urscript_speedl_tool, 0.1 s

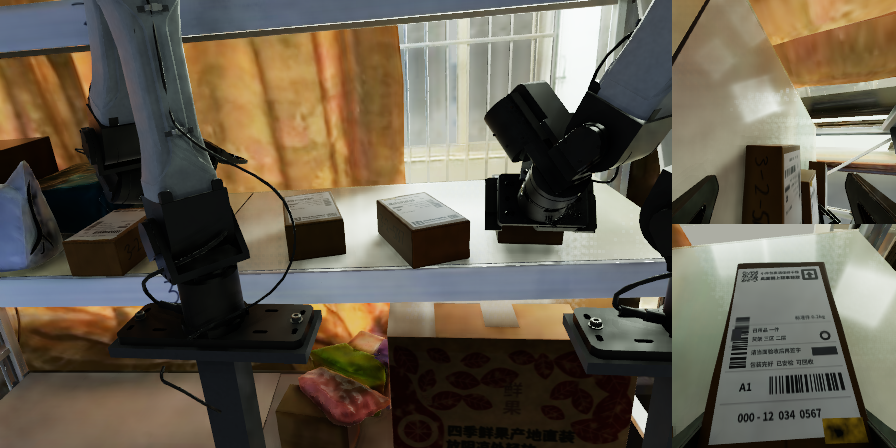R 249 250 635, 17 56 81, 98 2 -22, 83. L -183 206 749, 64 30 70, 37 -93 6, 91. Camera 296, -3 35 94, 100 8 0

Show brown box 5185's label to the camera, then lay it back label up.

speedl(in_tool([-0.006, 0.007, -0.002, 0.00, 0.00, 0.00]), a=5) # right
rq_move(37) # right
speedl(in_tool([0.000, 0.000, 0.000, 0.00, 0.00, 0.00]), a=5) # left
rq_move(0) # left
